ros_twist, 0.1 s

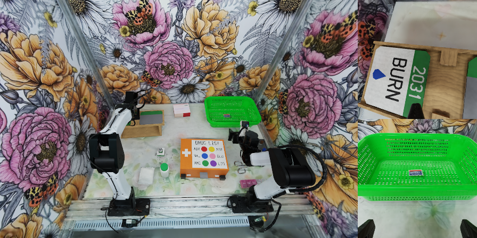R 390 -317 117, 95 -6 -31, -5 -100 3, 95. L 465 353 183, 52 35 -78, 24 -93 -26, 0. Camera -155 65 881, 65 -2 -76, -2 -100 0

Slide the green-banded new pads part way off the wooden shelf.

right_twist: {linear: {x: 0.000, y: 0.000, z: 0.000}, angular: {x: 0.00, y: 0.00, z: 0.00}}
right_gripper: {position: 0.095}
left_twist: {linear: {x: 0.002, y: -0.002, z: -0.023}, angular: {x: 0.00, y: 0.00, z: 0.00}}
left_gripper: {position: 0.000}
